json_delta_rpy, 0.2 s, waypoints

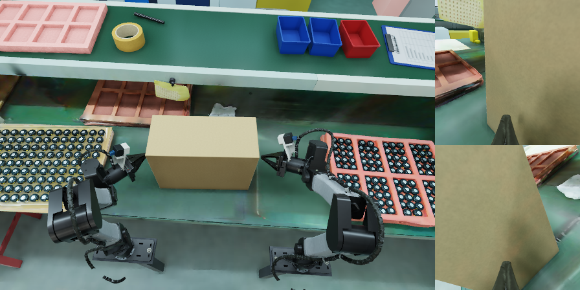R 325 -168 159, 33 91 -24, 77 -41 -49, 0. L 306 275 150, 71 -70 -7, -70 -71 12, 0. Camera -115 0 977, 51 1 -86, 6 -100 3

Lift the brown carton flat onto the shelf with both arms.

{"right": {"position": {"x": -12.0, "y": 10.6, "z": 5.9}, "rotation": {"roll": 3.1, "pitch": -3.6, "yaw": 5.0}}, "left": {"position": {"x": -18.0, "y": -9.1, "z": 9.4}, "rotation": {"roll": 1.4, "pitch": -5.5, "yaw": -4.5}}}
